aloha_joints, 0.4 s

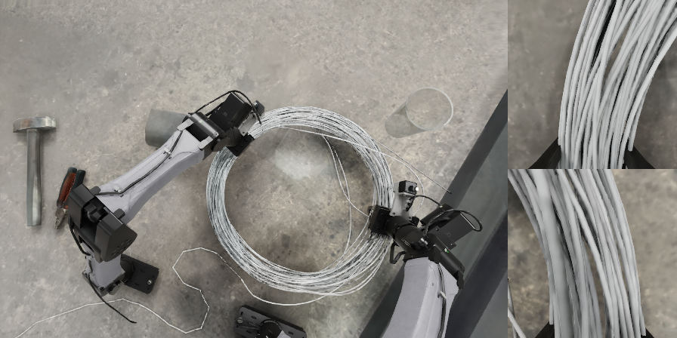R joints -28 121 89 -42 -13 -33, 422 -410 41, 33 9 -94, 11 -99 -5, 46. L joints -21 134 112 -49 3 3, 494 36 45, 28 -15 -95, -43 -90 2, 45. Camera 340 -90 727, 11 9 -99, 35 -94 -4
[-0.364, 2.337, 1.946, -0.847, 0.057, 0.058, 0.49, -0.493, 2.115, 1.548, -0.738, -0.224, -0.572, 0.50]

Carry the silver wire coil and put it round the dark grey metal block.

[-0.361, 2.281, 2.004, -0.841, 0.044, 0.050, 0.00, -0.495, 2.037, 1.603, -0.766, -0.258, -0.554, 0.03]
